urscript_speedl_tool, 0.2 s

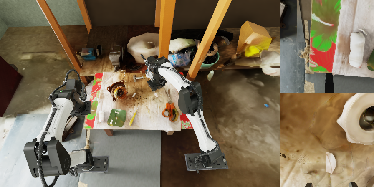R 85 859 542, -2 100 -1, 86 2 52, 39. L -309 782 353, -1 99 17, 100 0 8, 14. Camera 916, -1 86 51, 100 2 0

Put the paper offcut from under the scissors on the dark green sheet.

speedl(in_tool([0.001, -0.001, -0.001, 0.00, 0.03, 0.01]), a=5) # right
rq_move(175) # right
speedl(in_tool([0.000, 0.000, 0.000, 0.00, 0.00, 0.00]), a=5) # left
rq_move(219) # left
